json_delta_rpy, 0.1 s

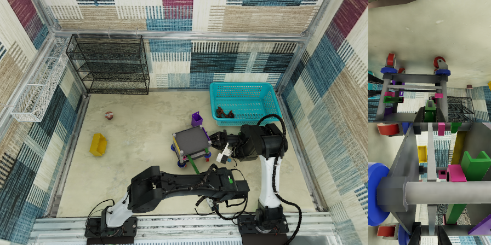R 357 -100 76, 3 100 0, 3 0 100, 18. L 163 -50 125, 61 26 -75, -39 92 -1, 11. Camera -168 33 982, 57 -3 -82, -2 -100 1

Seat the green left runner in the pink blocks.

{"right": {"position": {"x": -1.4, "y": 1.9, "z": 0.0}, "rotation": {"roll": 0.0, "pitch": -0.1, "yaw": 0.3}, "grip": 0.19}, "left": {"grip": 0.00}}
